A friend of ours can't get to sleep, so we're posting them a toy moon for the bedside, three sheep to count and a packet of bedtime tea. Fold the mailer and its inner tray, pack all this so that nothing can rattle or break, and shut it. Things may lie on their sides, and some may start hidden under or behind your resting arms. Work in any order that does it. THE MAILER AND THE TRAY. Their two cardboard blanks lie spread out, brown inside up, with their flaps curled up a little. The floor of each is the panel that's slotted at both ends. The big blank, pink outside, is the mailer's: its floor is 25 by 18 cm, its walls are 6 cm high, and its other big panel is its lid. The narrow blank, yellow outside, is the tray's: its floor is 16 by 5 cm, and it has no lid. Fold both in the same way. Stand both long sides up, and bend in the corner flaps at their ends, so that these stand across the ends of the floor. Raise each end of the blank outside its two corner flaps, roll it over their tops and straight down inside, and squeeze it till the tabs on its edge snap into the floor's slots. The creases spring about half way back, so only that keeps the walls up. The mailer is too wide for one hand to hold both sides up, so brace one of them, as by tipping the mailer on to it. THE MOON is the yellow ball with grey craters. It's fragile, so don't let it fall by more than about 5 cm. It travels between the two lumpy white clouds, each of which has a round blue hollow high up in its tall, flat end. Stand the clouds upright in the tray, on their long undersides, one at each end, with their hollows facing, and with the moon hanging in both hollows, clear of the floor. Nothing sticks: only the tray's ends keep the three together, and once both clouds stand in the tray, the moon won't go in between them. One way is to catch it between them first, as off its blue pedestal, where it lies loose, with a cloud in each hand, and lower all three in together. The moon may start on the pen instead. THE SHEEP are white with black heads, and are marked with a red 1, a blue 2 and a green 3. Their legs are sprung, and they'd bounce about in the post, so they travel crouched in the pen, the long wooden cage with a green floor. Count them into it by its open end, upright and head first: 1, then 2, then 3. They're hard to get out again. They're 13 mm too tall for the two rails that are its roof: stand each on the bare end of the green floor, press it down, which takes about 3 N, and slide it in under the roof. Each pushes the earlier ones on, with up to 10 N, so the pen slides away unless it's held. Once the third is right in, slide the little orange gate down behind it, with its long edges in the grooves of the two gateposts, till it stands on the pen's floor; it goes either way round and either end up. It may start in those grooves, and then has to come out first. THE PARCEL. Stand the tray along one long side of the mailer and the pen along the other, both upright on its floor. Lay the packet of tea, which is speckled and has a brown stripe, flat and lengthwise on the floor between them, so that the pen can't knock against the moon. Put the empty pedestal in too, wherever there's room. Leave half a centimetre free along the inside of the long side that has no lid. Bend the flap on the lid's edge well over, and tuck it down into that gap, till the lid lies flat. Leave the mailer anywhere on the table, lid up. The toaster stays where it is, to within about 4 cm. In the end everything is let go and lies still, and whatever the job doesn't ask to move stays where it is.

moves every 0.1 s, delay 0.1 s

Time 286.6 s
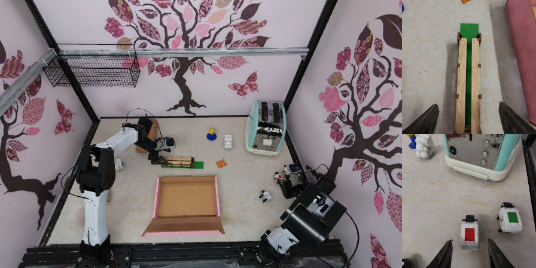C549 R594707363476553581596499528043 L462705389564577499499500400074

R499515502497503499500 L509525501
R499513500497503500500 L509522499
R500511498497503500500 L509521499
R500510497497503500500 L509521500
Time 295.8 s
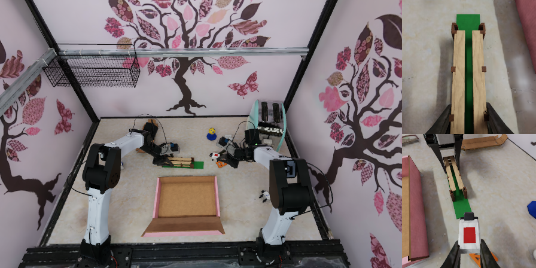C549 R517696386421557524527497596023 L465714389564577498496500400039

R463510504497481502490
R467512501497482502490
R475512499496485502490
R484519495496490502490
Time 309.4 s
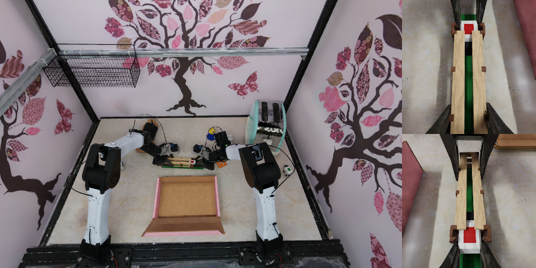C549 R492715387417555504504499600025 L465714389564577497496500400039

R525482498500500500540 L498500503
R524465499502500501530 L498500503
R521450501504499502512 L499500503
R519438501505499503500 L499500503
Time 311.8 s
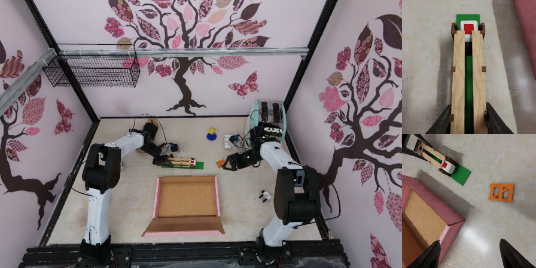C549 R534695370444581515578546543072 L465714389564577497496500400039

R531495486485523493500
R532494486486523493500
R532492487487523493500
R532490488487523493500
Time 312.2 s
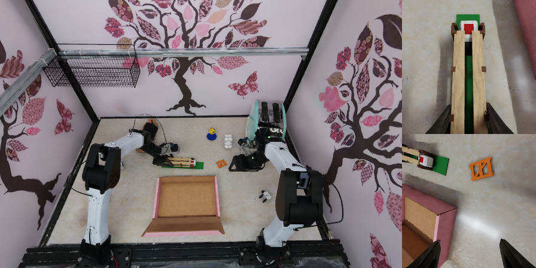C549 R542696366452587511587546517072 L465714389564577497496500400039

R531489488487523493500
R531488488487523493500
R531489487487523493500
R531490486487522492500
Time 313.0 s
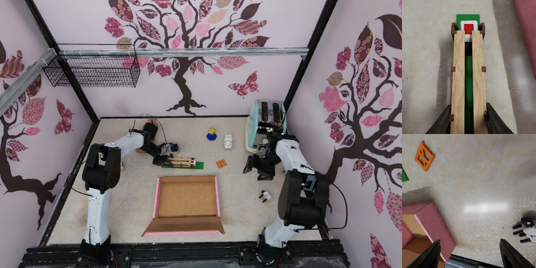C549 R557694358465594501589534470072 L465714389564577497496500400039

R530496482482522493500
R530497482482522493500
R530496481482522492500
R530495481483522492500
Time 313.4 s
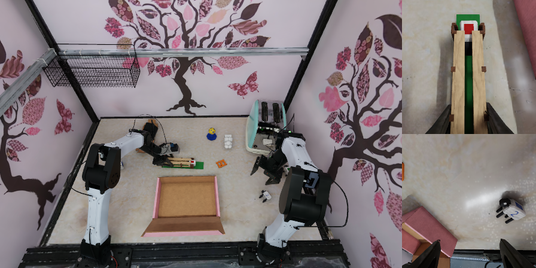C549 R566694354469595490581520444072 L465714389564577497496500400039

R530497481483522492500
R530499480482522492500
R522498484487516494500
R518502487489513495500
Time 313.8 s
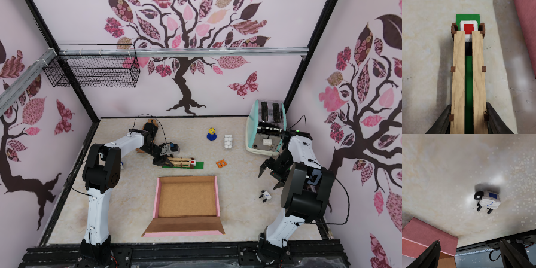C549 R572695350472594482569507428072 L465714389564577497496500400039

R515504489491510495500
R513504491493508496500
R510506492495506497500
R508507493497504497500
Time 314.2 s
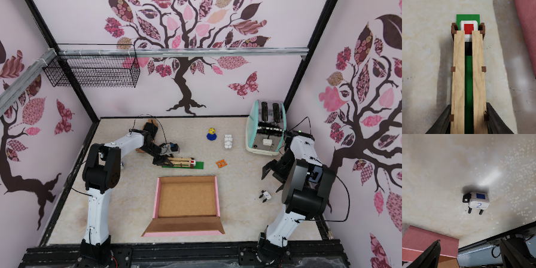C549 R574697349472594479565503424072 L465714389564577497496500400039

R506509494497502498500
R507510495498502498500
R507510497499502498500
R507510496499502498500
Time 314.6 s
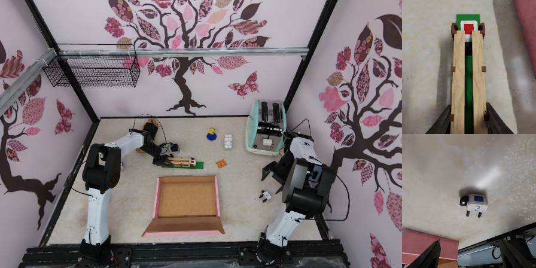C549 R574700348472593478564502423072 L465714389564577497496500400039

R507508497499502498500
R507506497499502498500
R507503497499501498500
R506501496
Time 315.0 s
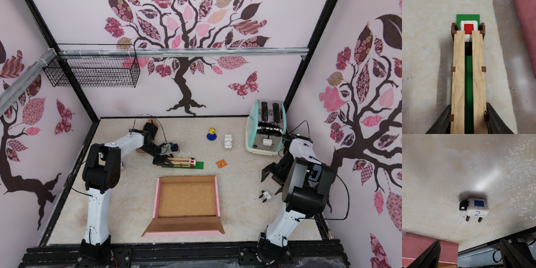C549 R574702349472593478564502423072 L465714389564577497496500400039

R506501495499501498500
R506501495499501498500
R506501495498501498500
R506500495499501498500
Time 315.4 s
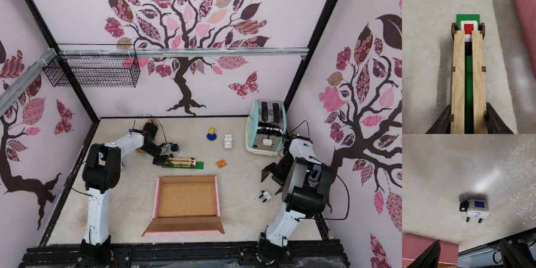C549 R574702349472593478564502423072 L465714389564577497496500400039

R506500495499501498500
R506500495499501498500
R506500495499501498500
R506499495498501498500
R505499496
R503499497
R502498498
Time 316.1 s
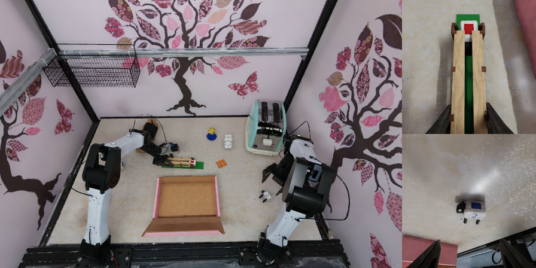C549 R575702348473594478564500423072 L465714389564577497496500400039

R502498498
R502498498
R502498498
R502498498
R501498498
R500498499
R500498499
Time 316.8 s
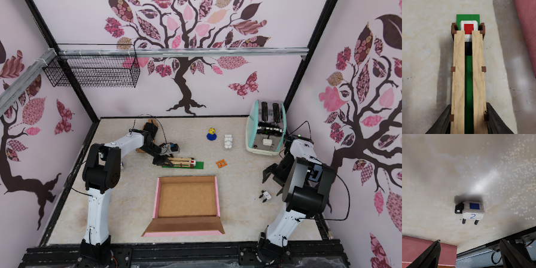C549 R576702347473594477564499423072 L465714389564577497496500400039

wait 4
R501507501500506500500
R502515502501512500500
R502522502501517500500
R501525504501519500500
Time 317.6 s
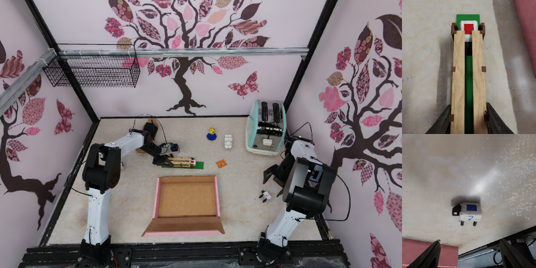C549 R577706346472593478555497417072 L465714389564577497496500400039

R499524507502514500500
R498523508503508500500
R497518507503504501500
R497516506503502501500
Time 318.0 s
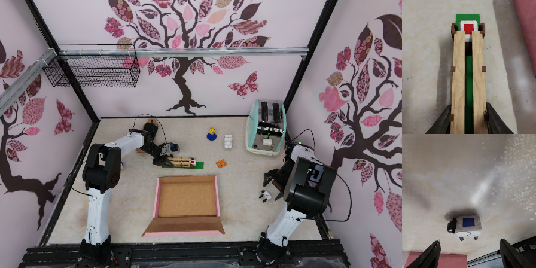C549 R577711346471594480548496412072 L465714389564577497496500400039

R497514506503501501500
R496514504
R495515503
R495514503
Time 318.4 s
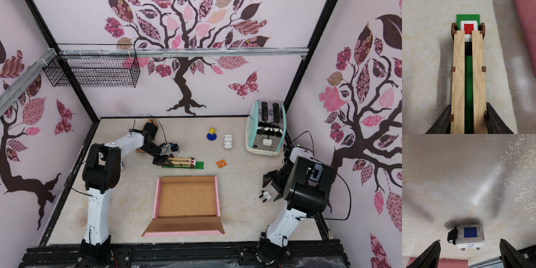C549 R577714346471594481547497412072 L465714389564577497496500400039

R495514503
R496513503
R496510503
R496507503
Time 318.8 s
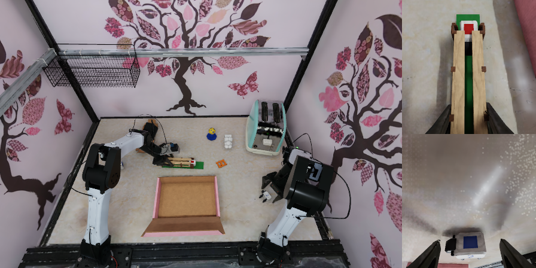C549 R577716346471594482547497412072 L465714389564577497496500400039

R496505503
R496505503
R496504502
R496504502
R496504502
R495504502
R496504502
R496504501
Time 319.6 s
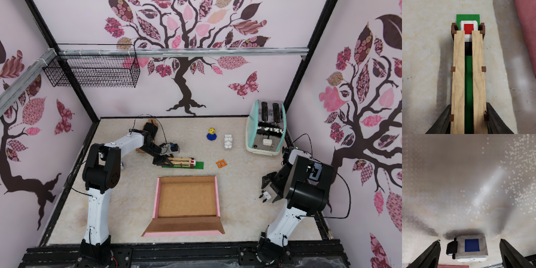C549 R577717347471594483547498412072 L465714389564577497496500400039

R497504501
R497504501
R497503501
R497503501
R497503501
R497503501
R497503501
R497502500
R498501500
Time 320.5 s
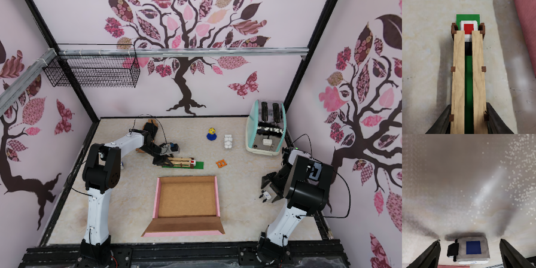C549 R576718347470594483546499411072 L465714389564577497496500400039

hold
hold
hold
R499500501500500500466
R499500500500500500466
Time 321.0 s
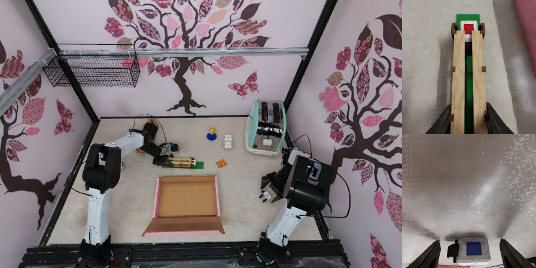C549 R576718347470594483546499411054 L465714389564577497496500400039

R499500500500500500478
R499500500500500500492
R499500500500500500492
R499500500500500500492
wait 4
R500483500
R500465500
R500461502504499495490
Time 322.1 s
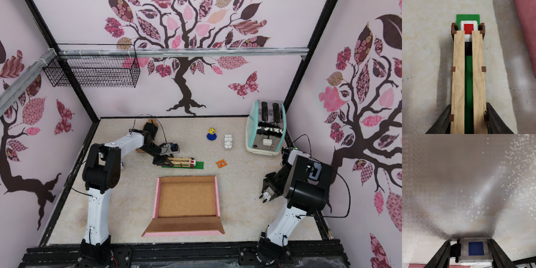C549 R576716347469593482546498411047 L465714389564577497496500400039

R501461505509499489490
R500469505511498483490
R501477506512499480490
R503485510513500477490
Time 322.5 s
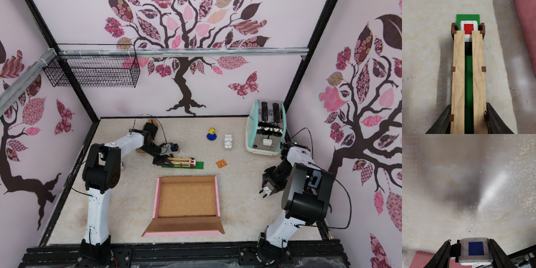C549 R573706349480598491550502413047 L465714389564577497496500400039

R505487517515501476490
R507488522517501475490
R508489524518502475490
R509490523519502474490
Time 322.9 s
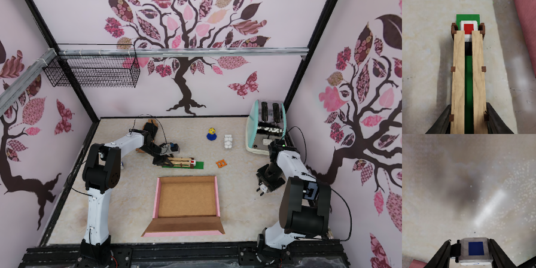C549 R570705352502600504554502416047 L465714389564577497496500400039

R510489523520502474490
R511487523521503474490
R511485524521503474490
R511484526522503474490
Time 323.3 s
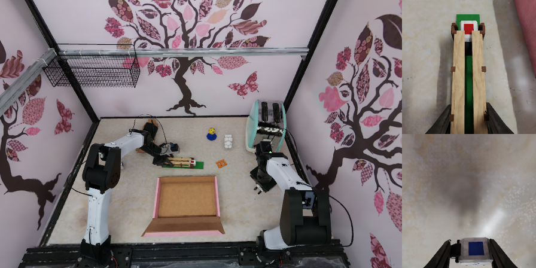C549 R568706355523596518558501418047 L465714389564577497496500400039

R511483526523503474490
R511481525523503474490
R510479525524504474490
R509477526525504475490
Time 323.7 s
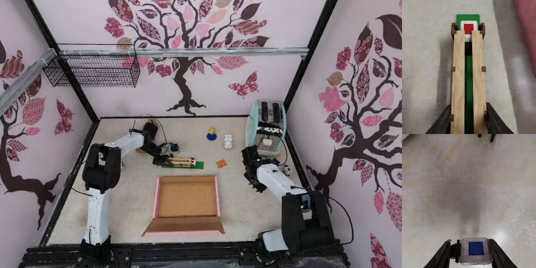C549 R566706358542585532561500421047 L465714389564577497496500400039

R509477526525504475490
R508477526525503475490
R507478526524503475490
R506481524524503475490
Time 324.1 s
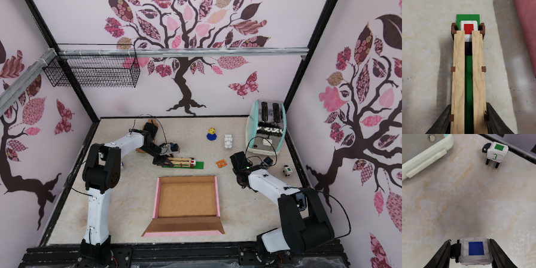C549 R565705362555571545564500423047 L465714389564577497496500400039

R505481524524504475490
R505482521525503475490
R505482520525503475490
R506485516521503481490
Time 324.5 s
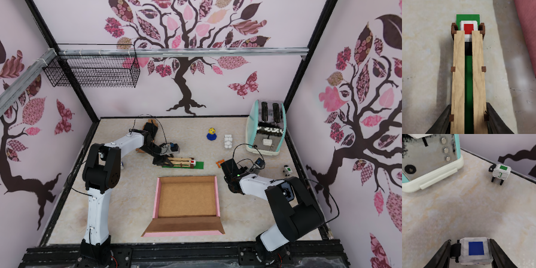C549 R565707366567548556566496425047 L465714389564577497496500400039

R505486516517504488490
R504490514515504493490
R503494510512504495490
R504498507509504496490
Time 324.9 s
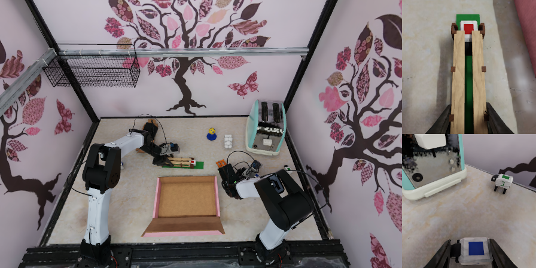C549 R565709368570540559565498424047 L465714389564577497496500400039

R503497506508503497490
R503496506508503497490
R503498504506503498490
R503500504504502498490
